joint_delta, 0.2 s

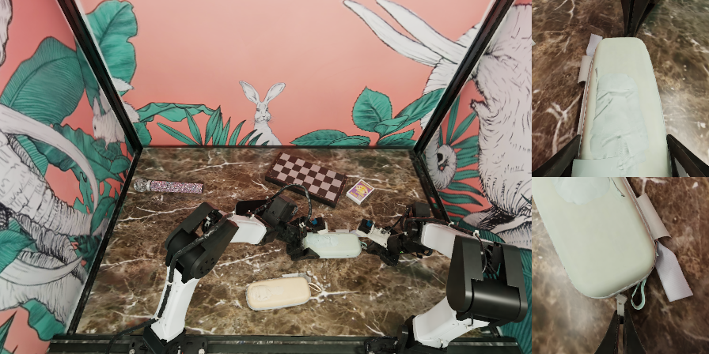R joints -11 91 42 -31 -30 -71, 282 -272 23, 24 45 -86, 89 -46 1, 4. L joints -41 122 68 7 37 35, 299 -99 28, -1 -81 -58, -100 1 0, 80. Camera -133 55 895, 63 0 -78, 1 -100 0

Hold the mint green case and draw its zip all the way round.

R497629650354474275496 L500500498499503498491
